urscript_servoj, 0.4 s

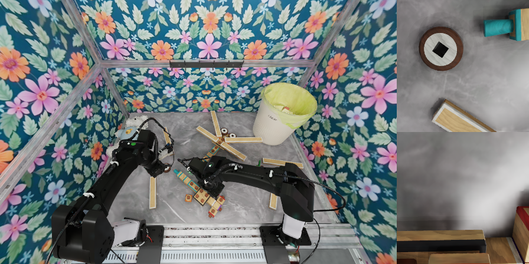R joints 61 109 82 -62 0 101, 173 5 71, -2 1 -100, -64 -77 1, 30. L joints -8 78 60 -59 7 38, 264 251 135, 20 -14 -97, -72 -69 -5, 58. Camera -46 62 799, 62 0 -78, 0 -100 0
servoj([1.0633, 1.9092, 1.4378, -1.0752, -0.0059, 1.7598]) # right
rq_move(170) # right
servoj([-0.1325, 1.3549, 1.0506, -1.0361, 0.1257, 0.6613]) # left
rq_move(90) # left

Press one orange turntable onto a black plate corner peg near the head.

servoj([1.0558, 1.9249, 1.3958, -1.0458, -0.0258, 1.7540]) # right
rq_move(255) # right
rq_move(88) # left
